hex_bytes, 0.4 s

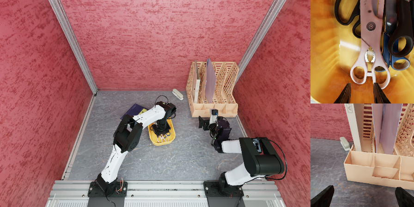R 346 773 519, -10 28 95, 99 -3 11, 92. L 41 835 417, -2 99 -15, 93 7 36, 36. Camera 892, 1 78 63, 100 -1 0

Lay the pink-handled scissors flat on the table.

8008008008008008000137F37EA8F87B78088049AC
